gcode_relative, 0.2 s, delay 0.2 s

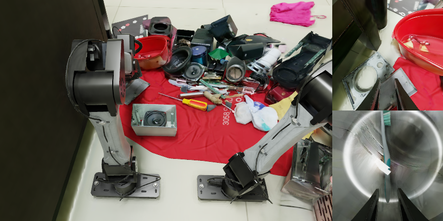R 184 -519 27, 15 -16 -98, -77 -64 -1, 40. L 415 206 72, 62 22 -75, 37 -93 4, 30. Camera -241 16 705, 60 3 -80, 3 -100 -2

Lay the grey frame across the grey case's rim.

T1 G91 G1 X-0.1 Y-0.2 Z43.3 A0.1 B0.2 C0.0 S39.6
T2 G91 G1 X8.6 Y4.1 Z-10.4 A0.0 B0.0 C0.0 S29.7
